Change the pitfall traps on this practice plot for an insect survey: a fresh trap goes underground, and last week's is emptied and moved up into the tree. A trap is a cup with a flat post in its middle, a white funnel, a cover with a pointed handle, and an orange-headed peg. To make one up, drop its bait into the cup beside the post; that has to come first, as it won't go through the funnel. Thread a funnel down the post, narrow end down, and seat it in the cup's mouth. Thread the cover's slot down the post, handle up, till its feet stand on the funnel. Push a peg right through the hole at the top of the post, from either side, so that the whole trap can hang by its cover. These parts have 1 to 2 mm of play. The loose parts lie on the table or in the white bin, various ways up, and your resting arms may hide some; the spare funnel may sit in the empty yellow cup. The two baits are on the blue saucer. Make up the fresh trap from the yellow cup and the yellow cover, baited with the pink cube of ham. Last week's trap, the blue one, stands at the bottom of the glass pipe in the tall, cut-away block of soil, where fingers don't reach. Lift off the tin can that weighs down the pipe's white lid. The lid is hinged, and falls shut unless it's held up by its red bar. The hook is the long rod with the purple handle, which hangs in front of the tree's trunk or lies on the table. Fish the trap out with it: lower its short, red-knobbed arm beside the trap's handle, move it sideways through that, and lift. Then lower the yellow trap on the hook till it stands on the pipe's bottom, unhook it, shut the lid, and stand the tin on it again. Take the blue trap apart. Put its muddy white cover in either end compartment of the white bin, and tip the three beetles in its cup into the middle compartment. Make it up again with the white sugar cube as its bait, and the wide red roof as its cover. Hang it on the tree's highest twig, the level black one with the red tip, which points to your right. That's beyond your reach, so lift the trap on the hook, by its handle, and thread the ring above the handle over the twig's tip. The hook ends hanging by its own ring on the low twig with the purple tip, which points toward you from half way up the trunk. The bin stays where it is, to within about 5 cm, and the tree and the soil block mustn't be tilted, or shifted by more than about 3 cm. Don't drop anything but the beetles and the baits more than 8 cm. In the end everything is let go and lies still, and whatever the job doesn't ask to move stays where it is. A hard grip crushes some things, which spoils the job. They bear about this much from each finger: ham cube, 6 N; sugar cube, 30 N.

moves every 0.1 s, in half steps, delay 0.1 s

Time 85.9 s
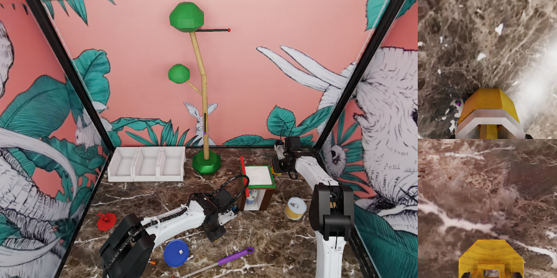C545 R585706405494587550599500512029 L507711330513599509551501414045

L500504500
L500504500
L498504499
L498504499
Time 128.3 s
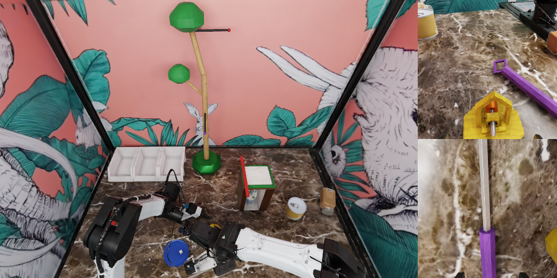C545 R508702302492599508465489593038 L499701333593525473473500404058

R524512507504502484500 L480462495496502495500
R519512506502502488500 L491484479491502495500
R519514504502502488500 L496486482491502495500
R515514502501502489500 L499486490493500496500
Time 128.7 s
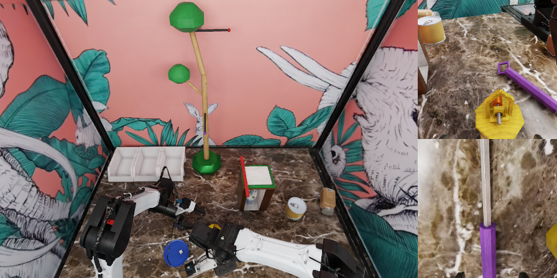C545 R509702303495599510465489593038 L495696335593525474473502404058

R511510501499502493500 L499488493493500496500
R506506501 L500490496
L499492497
L501494498
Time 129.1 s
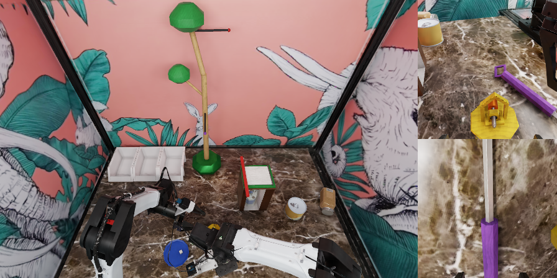C545 R511704303499599510465490593038 L495695334594523473473500404058

L500496500
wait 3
R499520502500500500500
R495538504502498501500
R497552505
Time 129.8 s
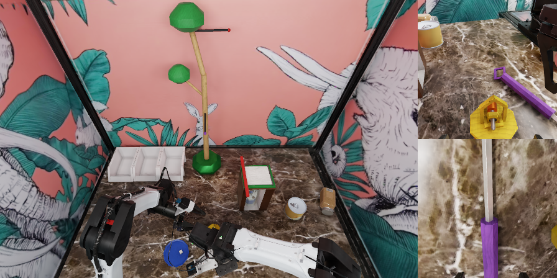C545 R511704303499599510465490593038 L495695334594522473473500404058

R499556506
R496538507
R491530508502496504500
R492526507502496504500
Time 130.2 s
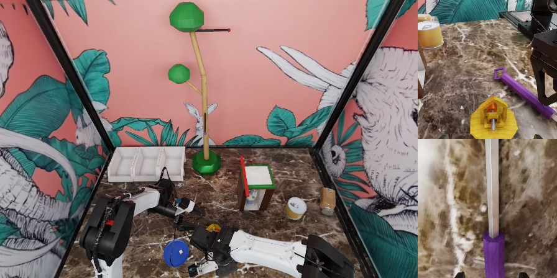C545 R512711303500600509465491593038 L495694334594522473473500404058

R494530506
R499524502
R499522502
R501520503
